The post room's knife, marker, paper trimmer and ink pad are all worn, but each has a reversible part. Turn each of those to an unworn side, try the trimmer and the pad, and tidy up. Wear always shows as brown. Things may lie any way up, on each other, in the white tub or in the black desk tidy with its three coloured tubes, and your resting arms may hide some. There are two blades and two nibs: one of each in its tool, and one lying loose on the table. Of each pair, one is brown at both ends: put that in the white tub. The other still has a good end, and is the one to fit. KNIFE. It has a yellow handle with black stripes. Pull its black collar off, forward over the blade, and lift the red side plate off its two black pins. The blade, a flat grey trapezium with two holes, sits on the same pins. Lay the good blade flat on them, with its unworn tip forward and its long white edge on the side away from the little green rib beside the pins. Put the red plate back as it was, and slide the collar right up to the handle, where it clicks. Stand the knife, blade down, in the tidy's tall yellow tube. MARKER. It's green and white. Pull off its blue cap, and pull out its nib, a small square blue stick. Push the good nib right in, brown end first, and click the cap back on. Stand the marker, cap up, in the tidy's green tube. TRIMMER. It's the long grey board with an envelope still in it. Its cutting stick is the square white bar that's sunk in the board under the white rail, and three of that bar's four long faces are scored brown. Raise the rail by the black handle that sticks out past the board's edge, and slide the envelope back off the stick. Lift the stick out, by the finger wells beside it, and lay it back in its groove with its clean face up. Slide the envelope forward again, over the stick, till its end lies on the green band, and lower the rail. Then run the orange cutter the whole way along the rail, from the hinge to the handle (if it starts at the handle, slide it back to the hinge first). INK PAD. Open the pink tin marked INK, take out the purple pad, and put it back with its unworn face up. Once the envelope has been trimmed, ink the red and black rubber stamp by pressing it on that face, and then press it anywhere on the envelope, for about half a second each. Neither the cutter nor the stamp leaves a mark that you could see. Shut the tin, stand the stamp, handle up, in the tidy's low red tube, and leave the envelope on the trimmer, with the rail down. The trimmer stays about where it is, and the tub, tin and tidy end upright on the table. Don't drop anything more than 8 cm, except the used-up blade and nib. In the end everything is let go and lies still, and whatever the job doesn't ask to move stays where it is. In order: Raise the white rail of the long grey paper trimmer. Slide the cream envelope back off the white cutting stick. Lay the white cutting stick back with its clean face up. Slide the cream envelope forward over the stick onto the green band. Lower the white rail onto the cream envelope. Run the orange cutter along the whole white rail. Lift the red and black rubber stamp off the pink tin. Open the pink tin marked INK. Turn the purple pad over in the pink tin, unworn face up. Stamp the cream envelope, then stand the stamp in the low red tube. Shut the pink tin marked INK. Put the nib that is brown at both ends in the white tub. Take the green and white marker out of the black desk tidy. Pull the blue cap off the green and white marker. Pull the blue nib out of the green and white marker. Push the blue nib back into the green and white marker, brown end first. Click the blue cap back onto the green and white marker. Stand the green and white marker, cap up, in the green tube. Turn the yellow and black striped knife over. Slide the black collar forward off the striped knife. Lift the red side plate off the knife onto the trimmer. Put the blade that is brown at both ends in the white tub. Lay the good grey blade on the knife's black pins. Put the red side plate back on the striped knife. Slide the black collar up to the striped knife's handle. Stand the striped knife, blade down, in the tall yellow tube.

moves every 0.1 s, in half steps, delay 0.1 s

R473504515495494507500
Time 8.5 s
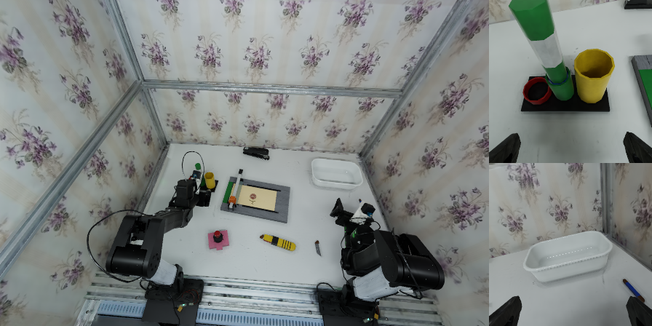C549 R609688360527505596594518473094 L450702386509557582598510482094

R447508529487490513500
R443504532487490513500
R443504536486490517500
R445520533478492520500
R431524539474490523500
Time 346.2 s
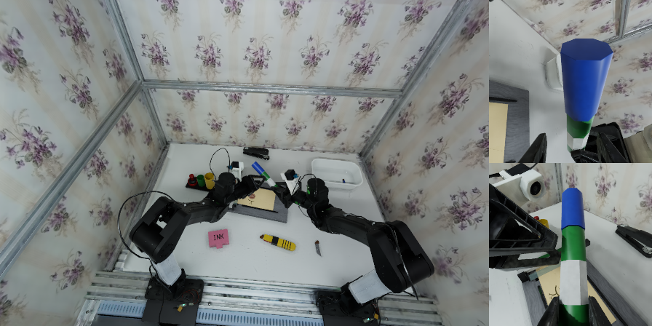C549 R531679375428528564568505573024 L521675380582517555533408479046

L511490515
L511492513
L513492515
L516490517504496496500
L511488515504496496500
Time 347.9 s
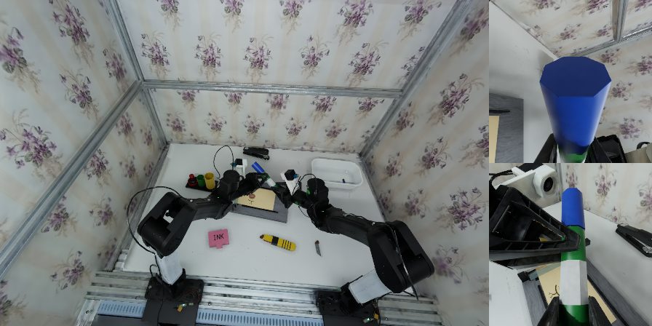C549 R531680375428528564568506573024 L524674383581514556532408477026

L500502498500502500488
L500500498500502500494
L500502498500502500494
L500502498500500500494
L500502500500500500504
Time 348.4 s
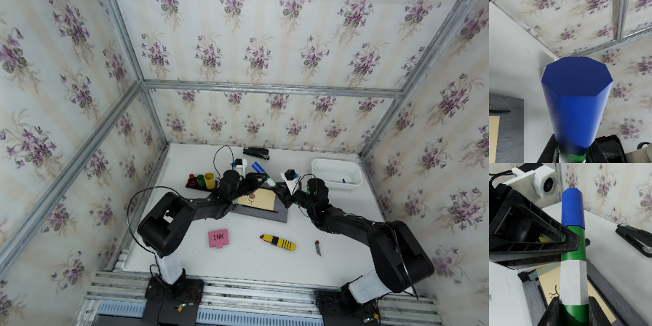C549 R531680375428528564568506573024 L524674384581514556532408477024

hold
hold
R500500500500500500521
R500500500500500500521
R500500500500500500515
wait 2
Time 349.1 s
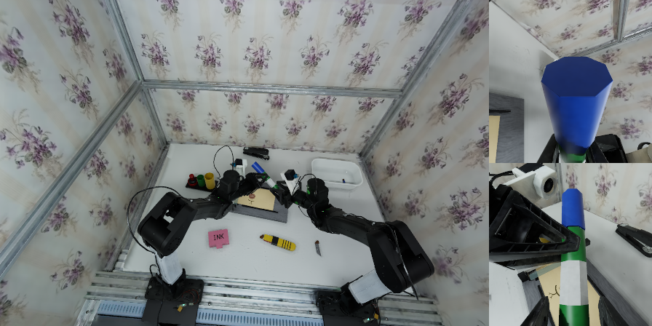C549 R531680375428528564568506573044 L524674384581515556532408478024

hold
R515494487
R526490477
R533484469
R526476477
R522478480
R518488480
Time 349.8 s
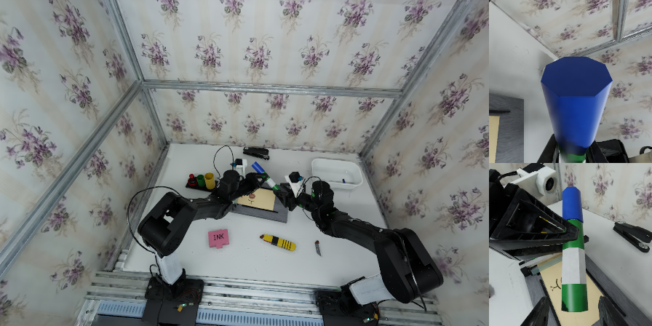C549 R535678372429528565569506573044 L524674384581514556532408477024

R520492478
R518488478
R516486480
R516488480
R516490480
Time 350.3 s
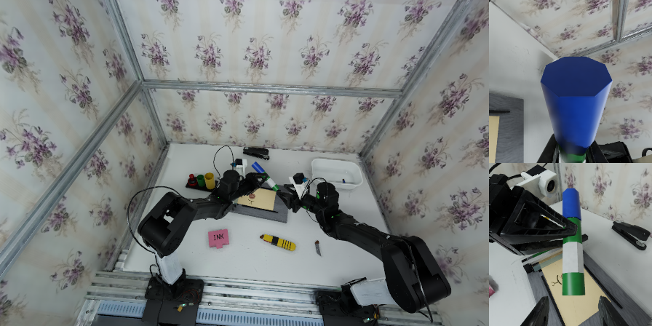C549 R538677369429528565569507572044 L524674384581514556532408477024

R512492483
R509492485
R505494489
R505494491
R503494492
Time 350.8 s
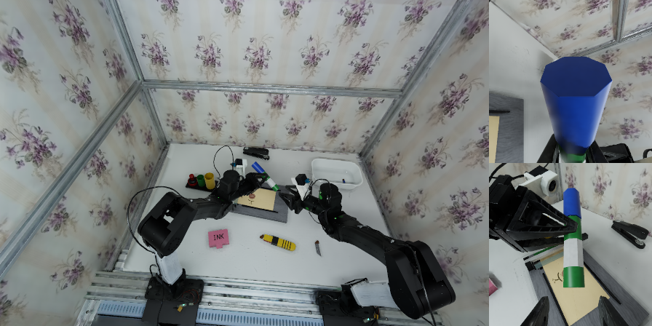C549 R539677368429528564568507573044 L524674384581514556532408477024

R503494494
R503494494
R502498496
hold
hold
